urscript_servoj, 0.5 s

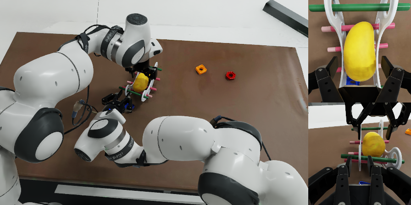R joints 51 42 17 -90 -90 102 128, 512 147 94, 91 -26 -31, -27 -96 1, 34. L joints -29 28 -3 -92 2 120 -14, 602 80 87, 1 0 -100, -28 -96 0, 79. Camera 14 -5 929, 48 2 -87, 6 -100 1
servoj([0.8893, 0.7261, 0.2907, -1.5689, -1.5664, 1.7765, 2.2321]) # right
rq_move(155) # right
servoj([-0.5141, 0.4821, -0.0587, -1.5972, 0.0305, 2.0875, -0.2467]) # left
rq_move(25) # left

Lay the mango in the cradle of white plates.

servoj([0.9062, 0.7023, 0.3009, -1.5821, -1.5474, 1.7540, 2.2258]) # right
rq_move(154) # right
servoj([-0.4812, 0.4115, -0.0370, -1.5131, 0.0118, 1.9208, -0.1849]) # left
rq_move(26) # left
